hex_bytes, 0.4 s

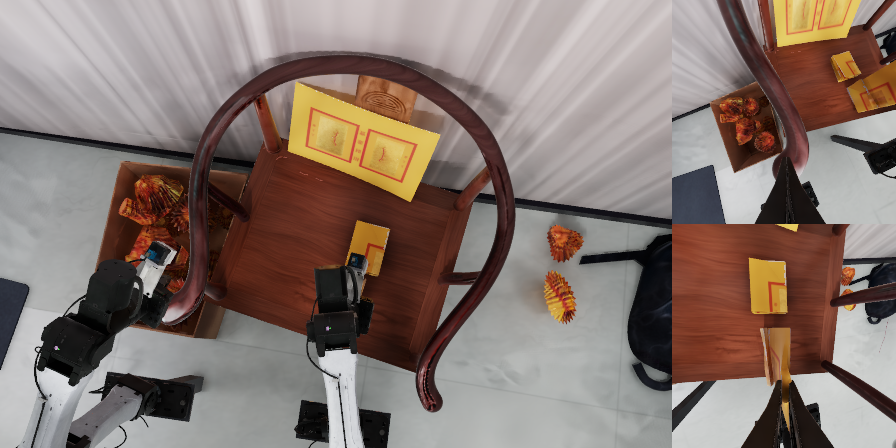R 41 1182 85, 25 94 25, 94 -18 -28, 8. L -319 1054 118, 29 84 46, 85 0 -52, 0. Camera 1374, 0 98 21, 100 0 0

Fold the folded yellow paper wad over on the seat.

7F77F880B8027F87FFFFF800800800800800800FFF
